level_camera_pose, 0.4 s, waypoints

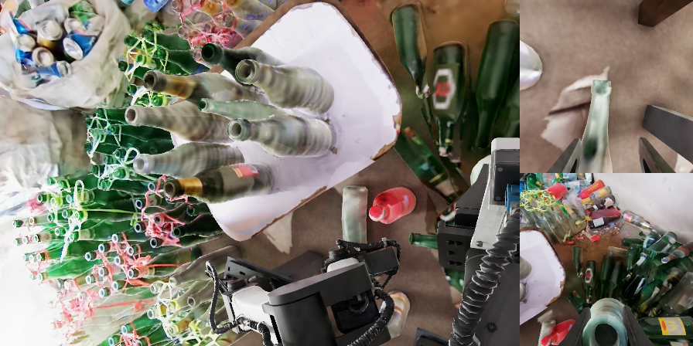R 18 435 -19, 2 65 76, 100 0 -3, 30. L -277 883 -281, -24 89 -38, -96 -29 -6, 53. Camera 694, -50 86 -4, 86 50 0
R504609245502565576600500497030 L431721180476589462404471494053

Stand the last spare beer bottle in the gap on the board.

R504609245502565576600500497025 L429735170476585454404473502049
